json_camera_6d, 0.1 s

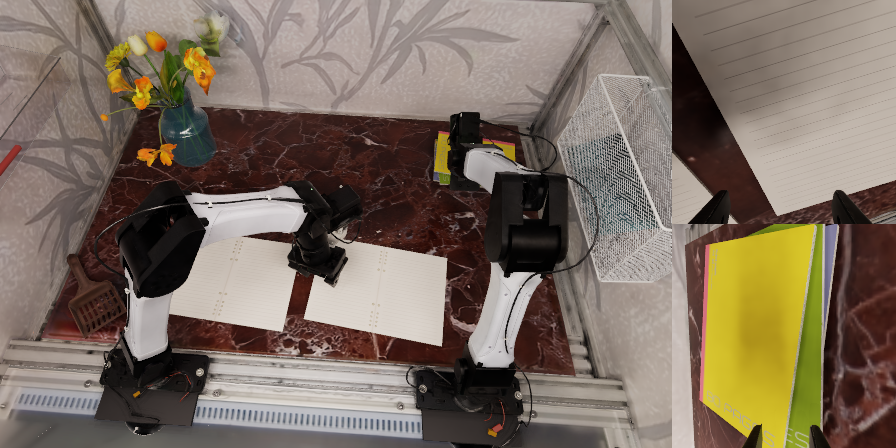R 326 -129 1014, 37 -2 93, -6 100 5, 28. L -31 113 882, 9 62 78, 89 30 -34, 61. Camera 860, 2 -53 -85
{"right": {"position": [0.326, -0.129, 1.014], "rotation": [0.928, 0.068, -0.366, -0.055, 0.997, 0.047], "gripper": 0.028}, "left": {"position": [-0.031, 0.113, 0.882], "rotation": [0.447, -0.728, 0.520, 0.890, 0.303, -0.342], "gripper": 0.061}}

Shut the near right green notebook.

{"right": {"position": [0.324, -0.128, 0.999], "rotation": [0.934, 0.067, -0.352, -0.066, 0.998, 0.016], "gripper": 0.027}, "left": {"position": [-0.031, 0.113, 0.882], "rotation": [0.448, -0.728, 0.519, 0.890, 0.303, -0.342], "gripper": 0.062}}
